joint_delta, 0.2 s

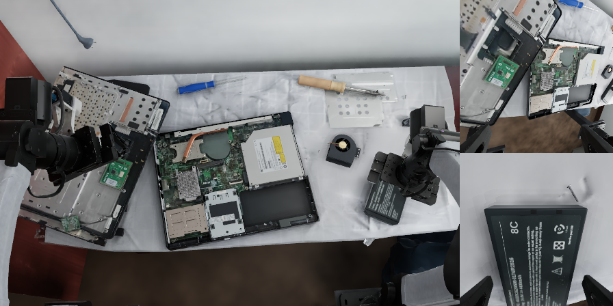R joints -12 92 52 -49 0 16, 252 -364 34, 1 0 -100, -47 -88 -1, 94. L joints -3 83 81 -73 22 -18, 292 232 218, 22 -39 -90, 15 -89 42, 93. Camera -5 19 969, 36 -2 -93, -7 -100 0

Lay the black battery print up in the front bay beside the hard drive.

R505517484524503500501 L500500500500500500501
